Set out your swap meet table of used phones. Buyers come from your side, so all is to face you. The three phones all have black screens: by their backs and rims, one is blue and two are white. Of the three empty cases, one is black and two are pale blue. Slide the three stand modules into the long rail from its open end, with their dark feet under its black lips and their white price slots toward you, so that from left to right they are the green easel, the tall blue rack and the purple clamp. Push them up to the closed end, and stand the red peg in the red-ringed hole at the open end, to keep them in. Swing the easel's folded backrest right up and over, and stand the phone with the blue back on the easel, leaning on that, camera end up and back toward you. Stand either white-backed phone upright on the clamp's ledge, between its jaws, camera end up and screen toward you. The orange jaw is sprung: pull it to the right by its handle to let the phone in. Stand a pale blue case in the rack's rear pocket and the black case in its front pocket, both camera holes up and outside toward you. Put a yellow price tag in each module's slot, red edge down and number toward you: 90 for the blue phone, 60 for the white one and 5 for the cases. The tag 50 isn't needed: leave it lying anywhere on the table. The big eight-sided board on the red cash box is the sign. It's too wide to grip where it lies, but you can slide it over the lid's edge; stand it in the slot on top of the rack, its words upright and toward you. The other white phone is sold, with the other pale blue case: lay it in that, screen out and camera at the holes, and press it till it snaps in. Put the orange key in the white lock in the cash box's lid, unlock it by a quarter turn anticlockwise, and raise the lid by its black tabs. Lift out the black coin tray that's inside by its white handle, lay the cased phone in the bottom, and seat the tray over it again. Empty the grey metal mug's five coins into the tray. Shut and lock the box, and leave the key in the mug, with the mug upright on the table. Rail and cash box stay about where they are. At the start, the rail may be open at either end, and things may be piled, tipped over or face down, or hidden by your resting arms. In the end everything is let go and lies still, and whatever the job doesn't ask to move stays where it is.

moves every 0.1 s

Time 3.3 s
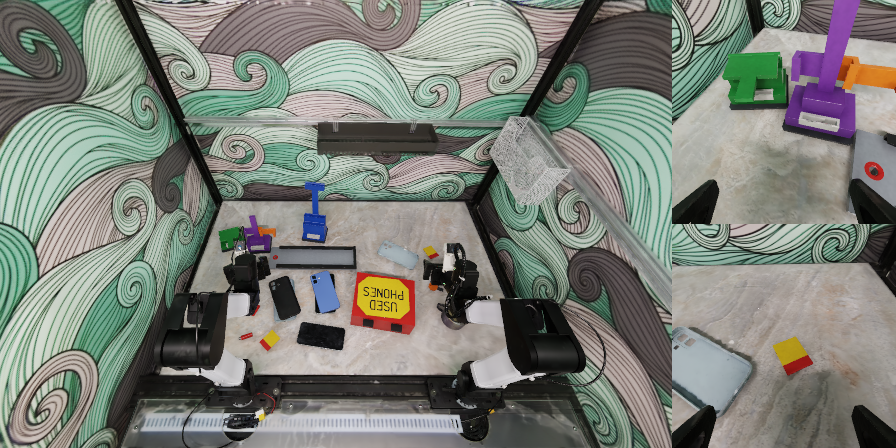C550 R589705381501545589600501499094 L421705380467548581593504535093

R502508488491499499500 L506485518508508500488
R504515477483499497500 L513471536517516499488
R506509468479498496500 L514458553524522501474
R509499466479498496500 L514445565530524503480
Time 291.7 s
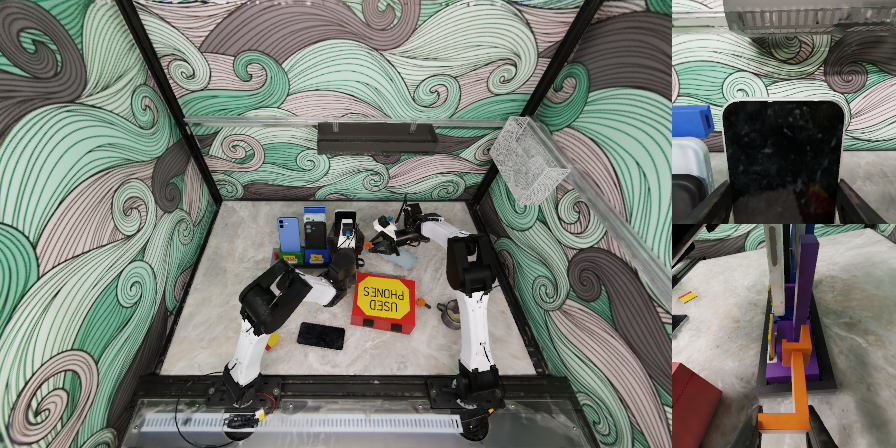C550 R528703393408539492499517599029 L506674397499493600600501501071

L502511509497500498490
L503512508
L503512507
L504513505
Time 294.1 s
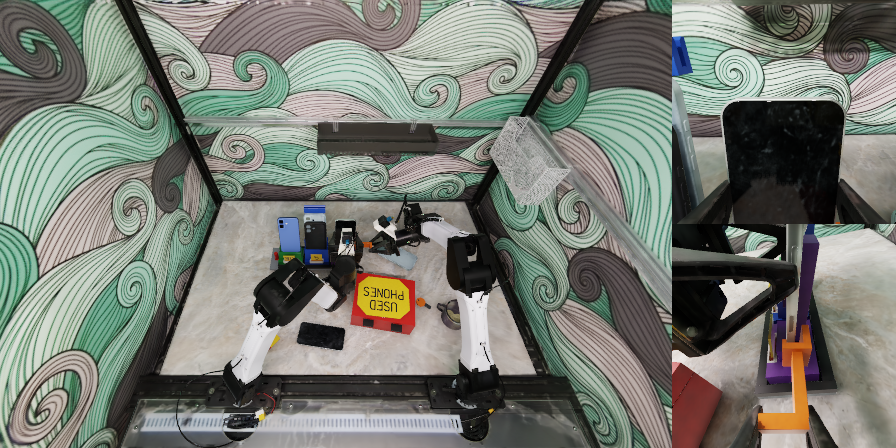C550 R528703393408539492499517599029 L507687397500495600600501500071

L498509499500498498490
L498509499500498498490
L498508499
L499506499
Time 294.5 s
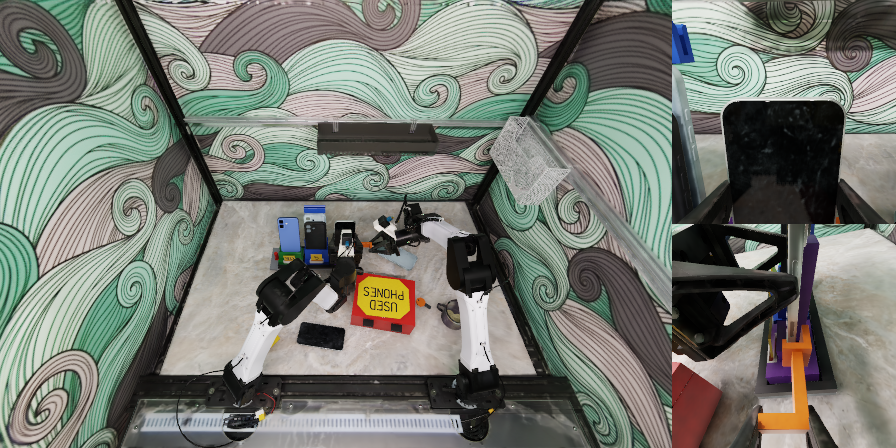C550 R528703393408539492499517599029 L507688397499494600600500501071

L499502500
L500502500
L500502500
L500502500
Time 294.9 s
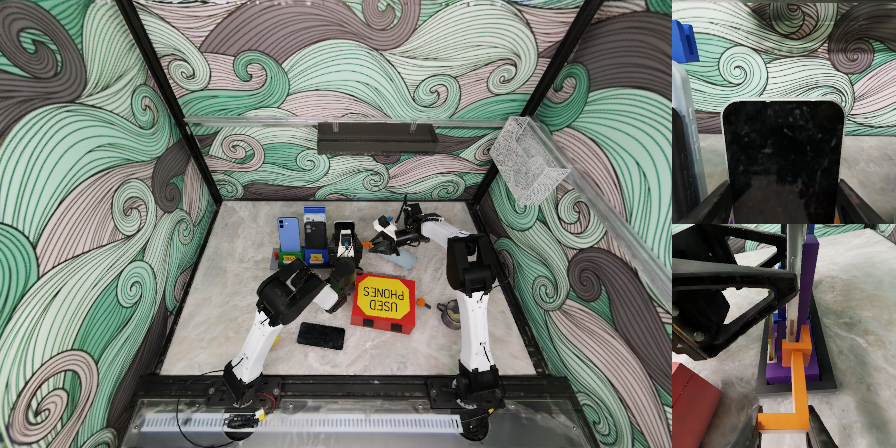C550 R528703393408539492499517599029 L506688397498494600600499502071

L501502500
L501502500
L501502500
L501502500
L501502500
L501502500
L501502500
L500502500
hold
L500502500
L500502500
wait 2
L501501502
L501500503500502500490
L500499503
L500499504
L500499504
R499500501500501500500 L501498503
R496499501 L500499502
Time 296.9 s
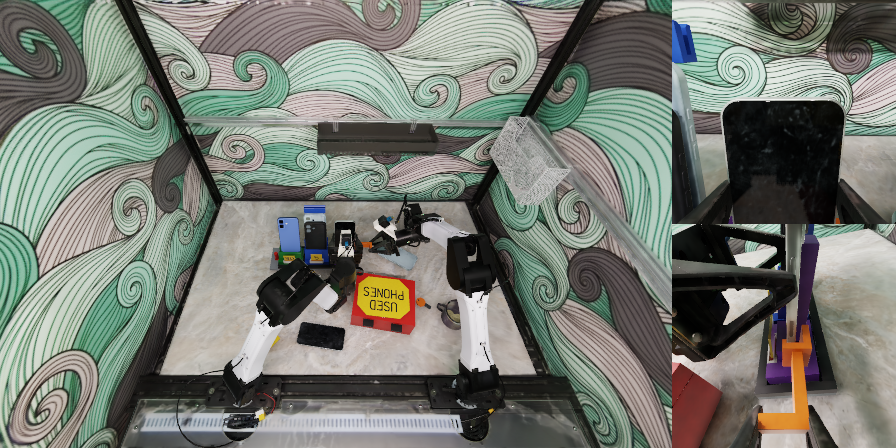C550 R528703393408538492499517599029 L507688397499494600600498501071

R493499501 L498499502
R494499501 L497499502
R493499501 L496501501
R491499501501500497500 L495502501
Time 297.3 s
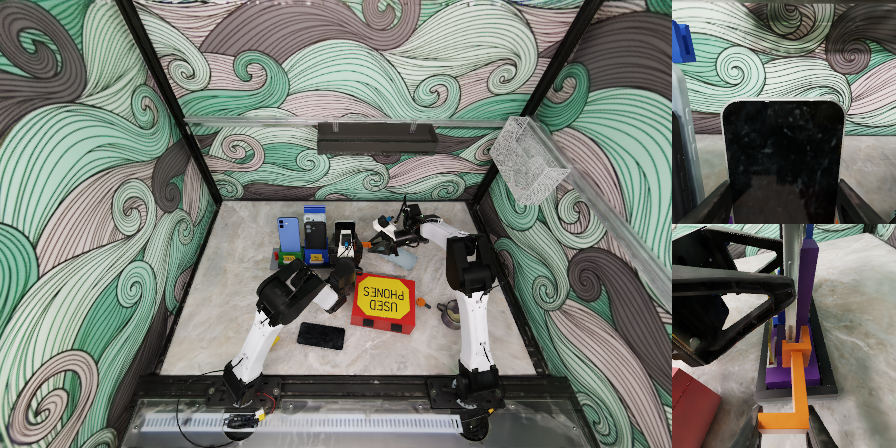C550 R527703393407537492499518598029 L507688397500494600600498500071

R491499500501500497500 L495502501
R490500499501500497500 L496502501
R491500499501500497500 L497502501
R492500499501500496500 L498502501
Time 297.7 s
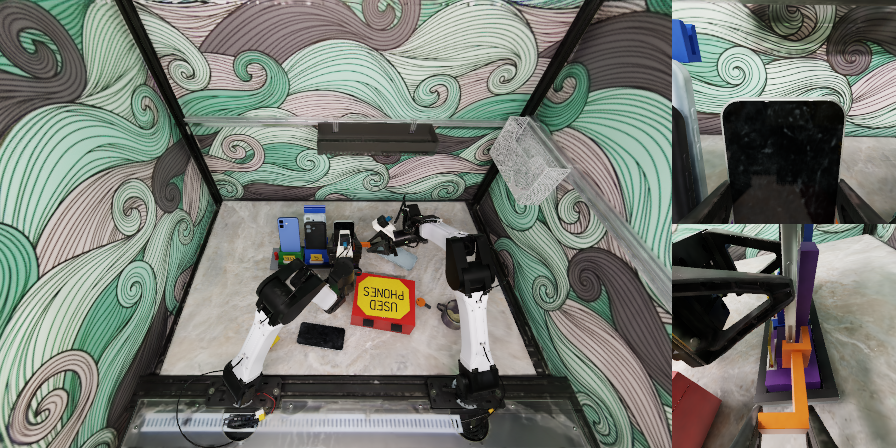C550 R527703393407536492499518598029 L506688397500493600600498500071

R492500499501500496500 L498502501
R492500499501500496500 L498502501
R493500499501500496500 L499502501
R493500499502500496500 L499502501
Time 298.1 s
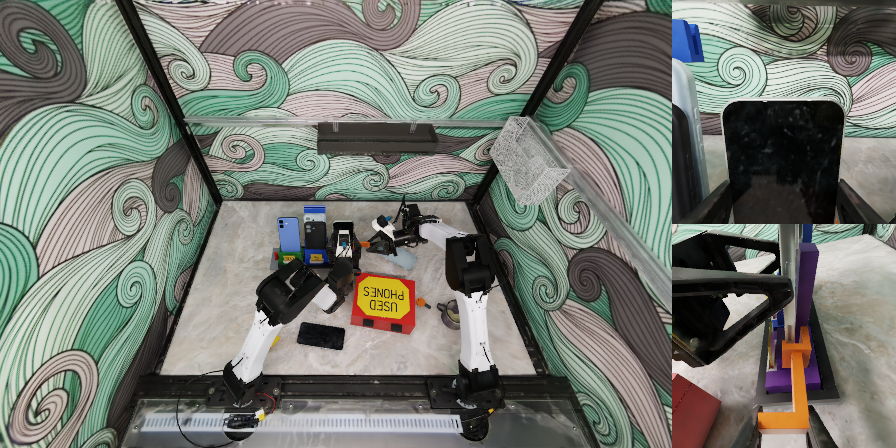C550 R526703393407536493499519598029 L505688397500493600600497500071

R495500499502500496500 L500502501
R497500500502500496500 L500502500
R497500501502500497500 L501502500
R498500501502500497500 L501502500
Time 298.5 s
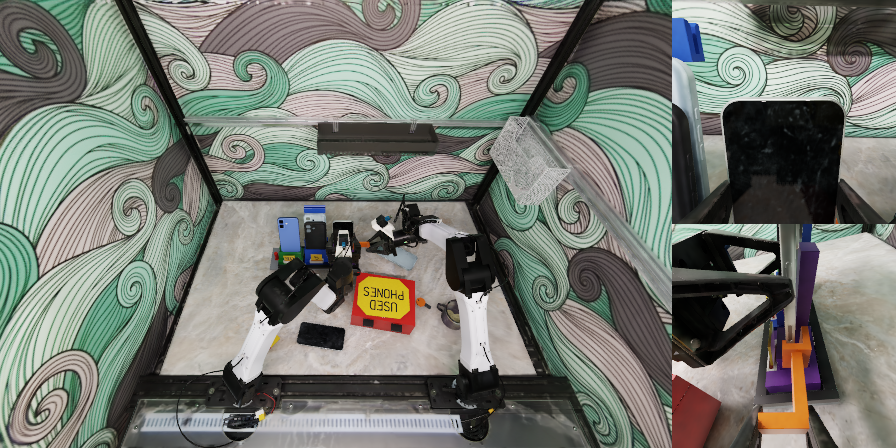C550 R526703393407537493500519598029 L505688397500493600600497500071

R498500501502500497500 L501502500
R498500501502500497500 L501502500
L501502500
L501502500
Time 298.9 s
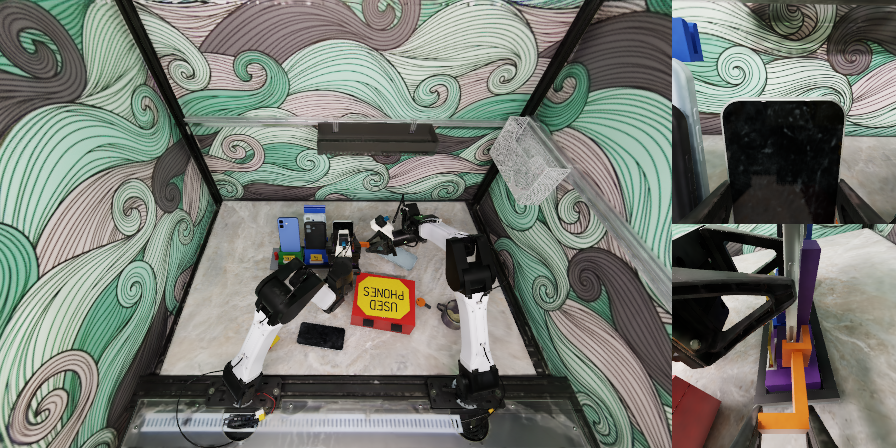C550 R526703393408539493500518598029 L505688397500493600600498500071

hold
hold
hold
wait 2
R500500501500500501518 L500501500500500500514
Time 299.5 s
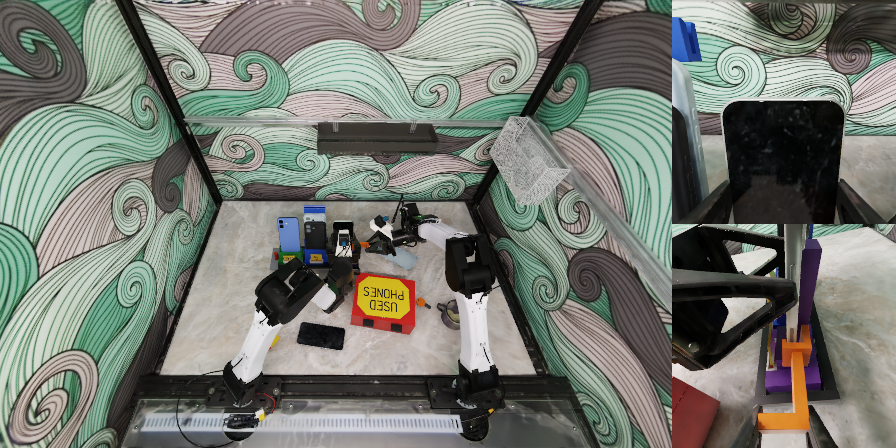C550 R525704393409540493501518598032 L505688397501494600600498499071

R500500501500500501518 L500501500500500500512
R500499501501499501513 L500501500500500500511
R499497501502498503500 L499494500502499498500
R499497501503498503500 L498490500504499496500
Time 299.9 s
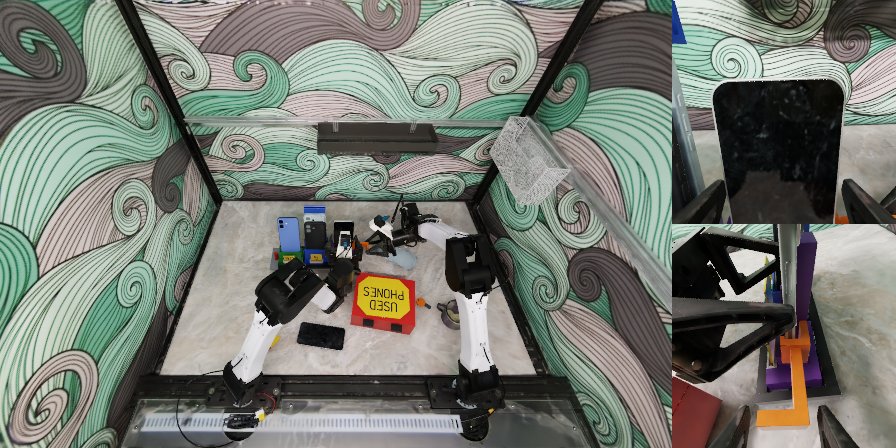C550 R526704393409542493502520598047 L506691397502497600600502498082

R499498501502499503500 L498490500504498496500
R499500500501499503500 L498490500504498496500
R499500500501499503500 L498491500503499497500
L498494501502498498500
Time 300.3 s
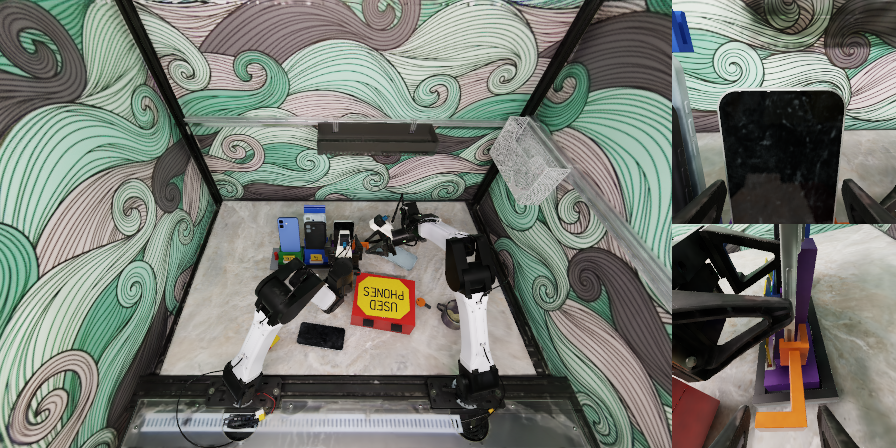C550 R525703393409541494501518598047 L506690397502495600600500498082

L498496500
L499497500
R501503499 L499498501
R501503499
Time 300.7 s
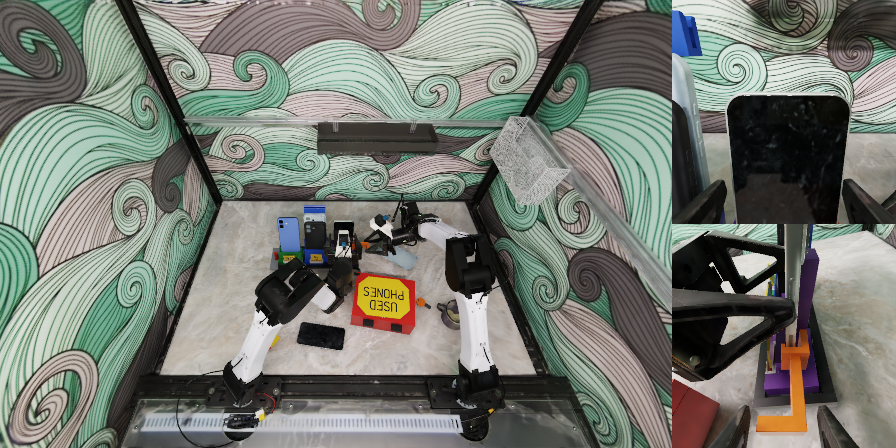C550 R525702394408539493500517599047 L505689397500495600600499500082

R501504498
R500504498
R500504498
R501504499
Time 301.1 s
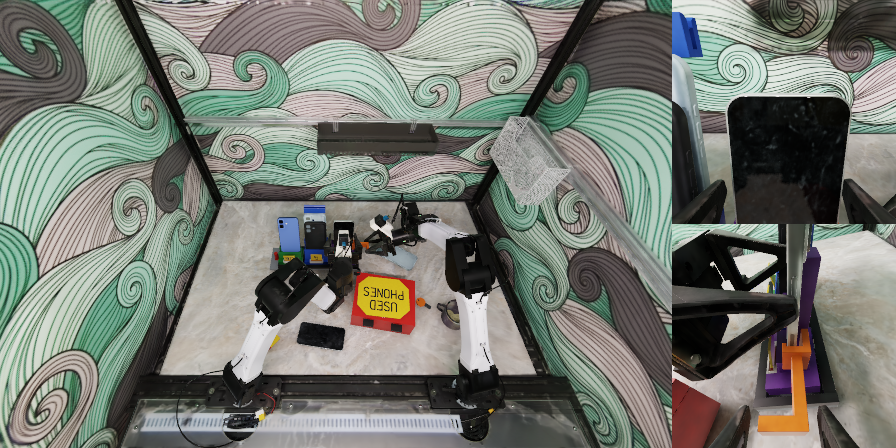C550 R525703393408539493500517598047 L505689397500494600600499500082

R501503500
R500502500
hold
hold
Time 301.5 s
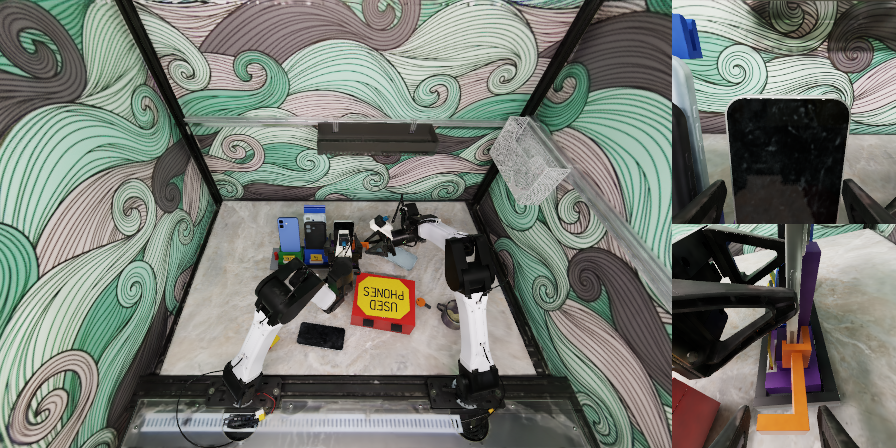C550 R525703393408539493500518598047 L505689397500494600600498500082

hold
R511497496498499499500 L501495487499500502500
R521495492496499499500 L502490473498500503500
R526493494497499498500 L501497463492505514500
R530491501498500497500 L502503457487511524500
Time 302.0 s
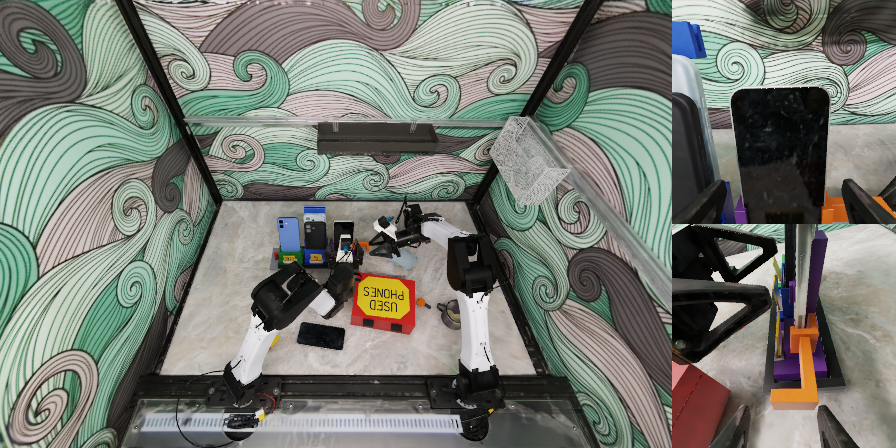C550 R530703392409540491500521598047 L506689390503499600600505497082

R532496507499503489505 L495513455481516535500
R532502508499506481505 L491527452476521543500
R533510508499509474510 L488533450473522544500
R535511510499512469508 L488536449473523542500
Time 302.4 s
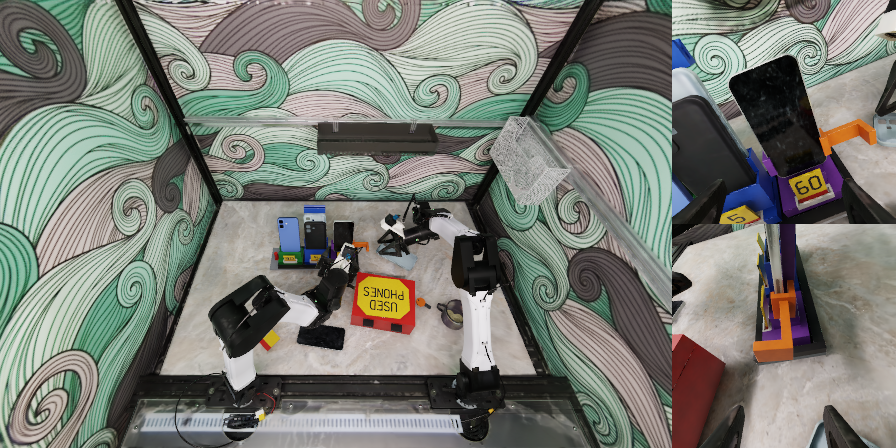C550 R538706394415552495507522597056 L502689377516521597591534478082

R533503510501513471510 L487537449473523539500
R531495508502514474506 L483539448473523537500
R524489506504511480506 L481540447472523535500
R518488506504509485500 L480539444471523534500
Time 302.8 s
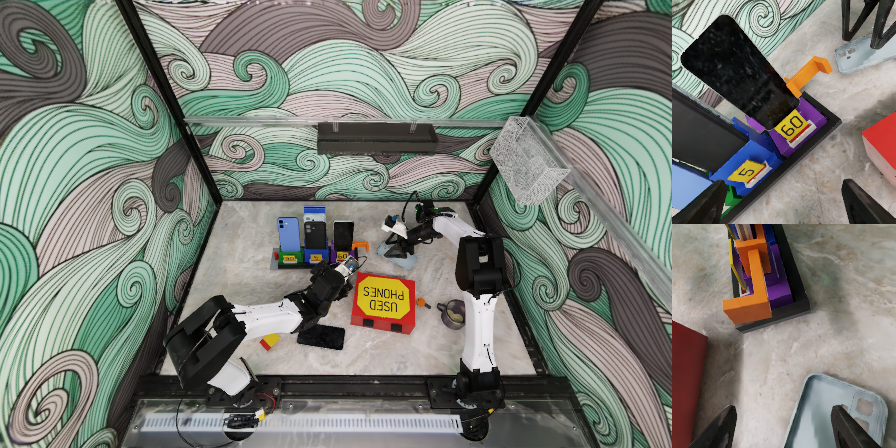C550 R545708395427568500521522595066 L499693364525547585571551451082

R514489506504507488500 L478539441469525533500
R513491505504506489500 L478535440468526532500
R512490505504506489500 L478528439468527531500
R513488506505506489500 L477525437467528530500
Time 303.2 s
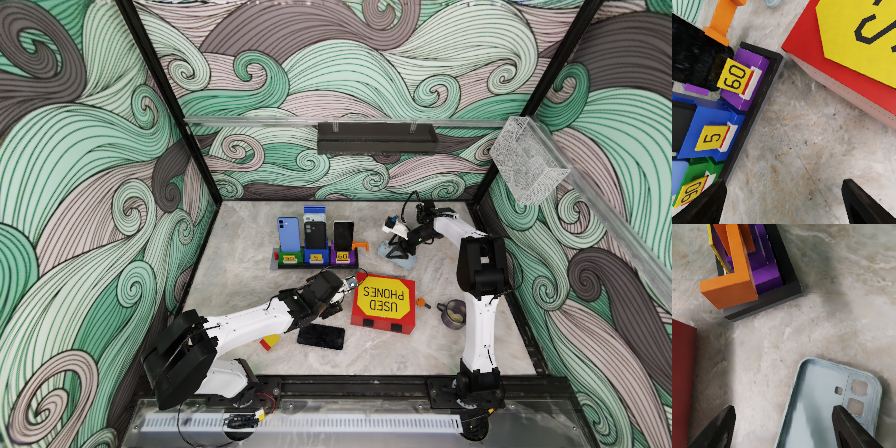C550 R547710395433574503527521594066 L494700350525575561541549423082

R513486507505507489506 L476525434465529530500
R514486507506507489506 L475524431463530530500
R513487506506507489505 L477523433463530528500
R514487507506507490500 L478525435463529527500
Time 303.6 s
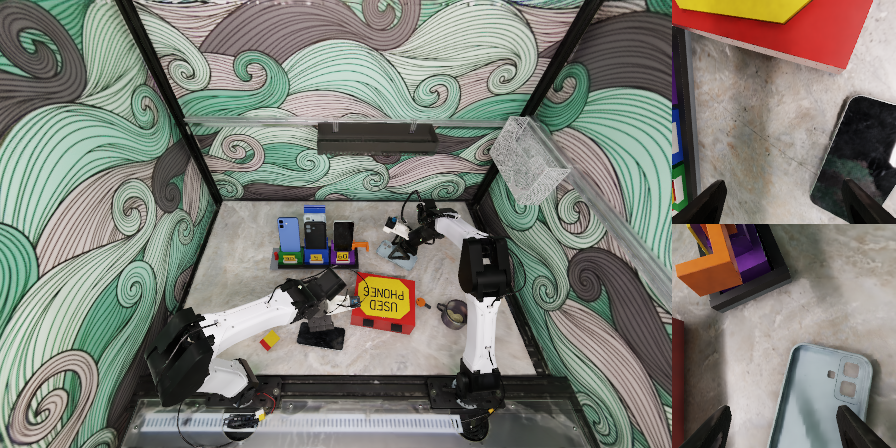C550 R550711395438578506533519592073 L491704335516594530508529405082

R513486508506507490500 L481525443466524522500
R514486509506507490500 L484521450469519517500
R514486508506507489500 L489515465478512512500
R514486508506507489500 L492510477485508508500
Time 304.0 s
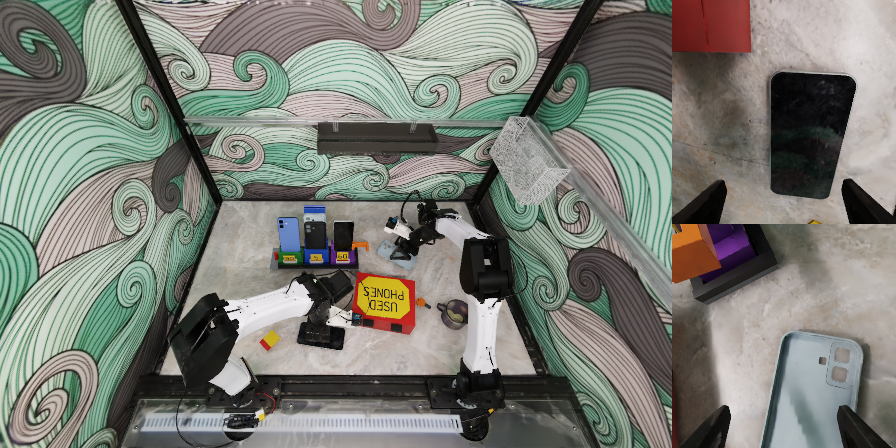C550 R553712396444582508538517591073 L490710325505600506489506401082

R513486507507507490506 L494506484490505505500
R513485507507507490506 L493503487493503504500
R512485508507508490505 L492503487494502504500
R512484510507508490500 L492503488494502504500
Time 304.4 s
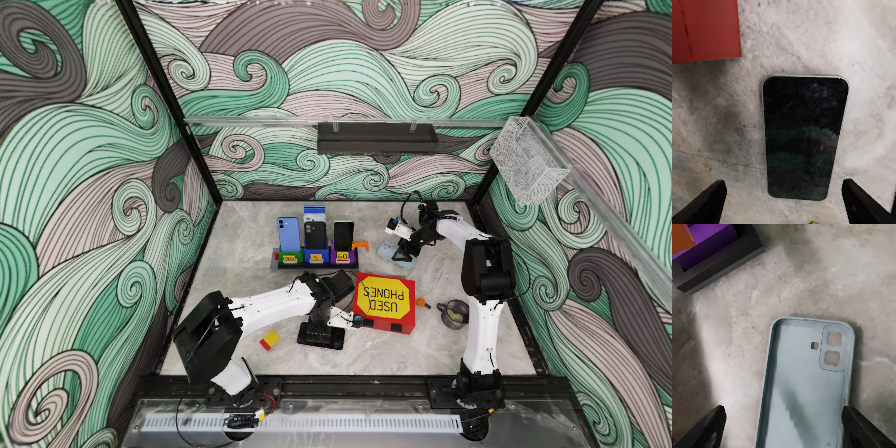C550 R555713396450586511544514589080 L490710325505600503487504401082

R511485509507508490500 L492503488494502504500
R512485509507507490500 L492503488494502504500
R512485508508507490505 L493503489495502504500
R512484509508507490505 L495502492496501503500
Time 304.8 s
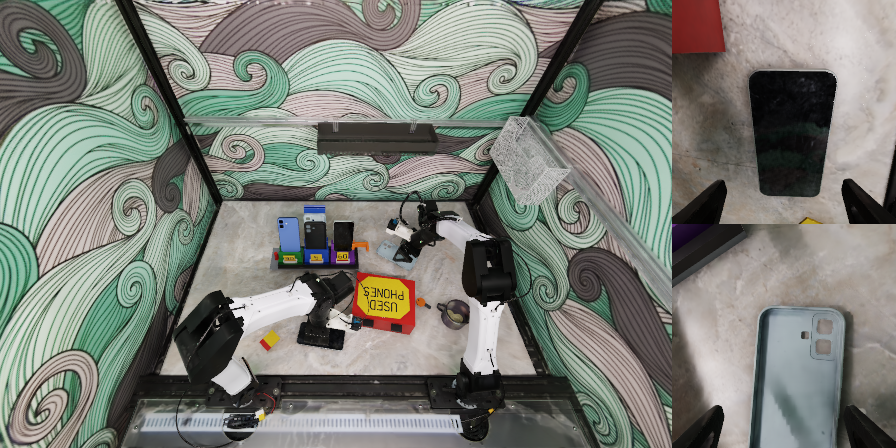C550 R557715396456589514549511586084 L489711323502600500485500401082

R512484509508508490500 L497501495498501502500
R511483510508508490500 L498501498
R510483508508506492500
R508483506507505493500
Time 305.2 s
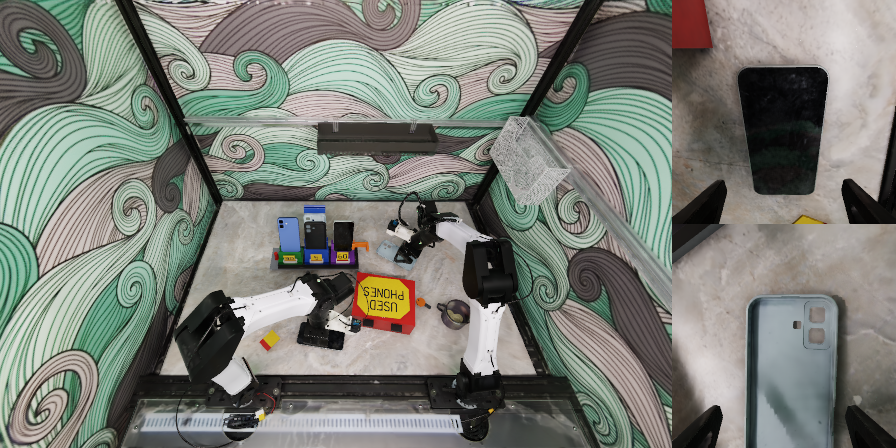C550 R559715396462591517554507584085 L488711322501600498485498401082

R506482507507504495500
R505481508507503495500
R504481508507502496500
R504480508507502496500
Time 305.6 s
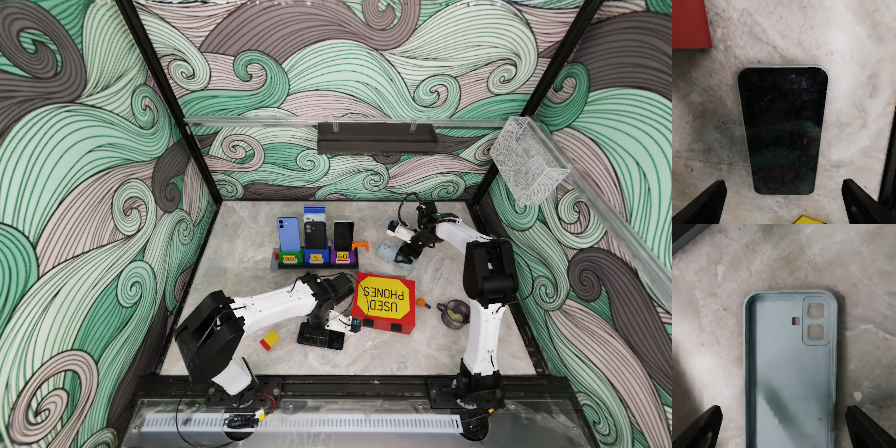C550 R560716395463591517555507583085 L488711322501600498485498401082

R504480508507502496500
R504482507507502497500
R503489505505501498500
R502497503
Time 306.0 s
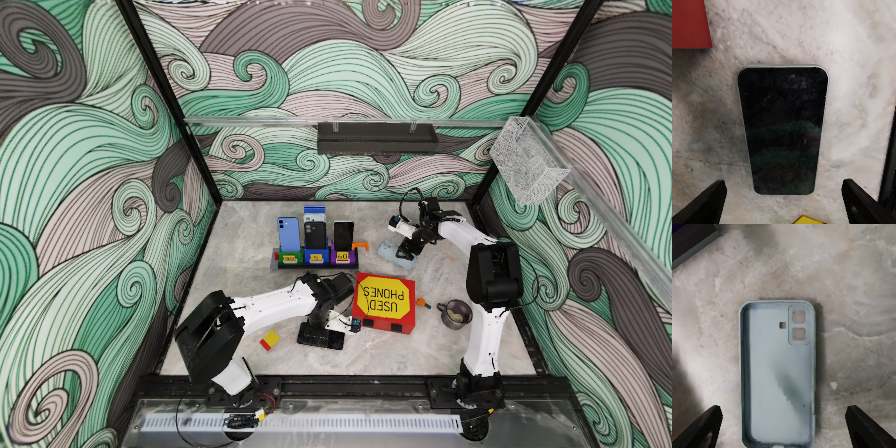C550 R561710397466591524556499583085 L488711322501600498485498401082

R501503500
R500505499
R500504499
R500504499
R499503499
R499503500
R500503499
R499503500
R499503500
R500503499
R500503500
R499503500
R499503500
R499503500
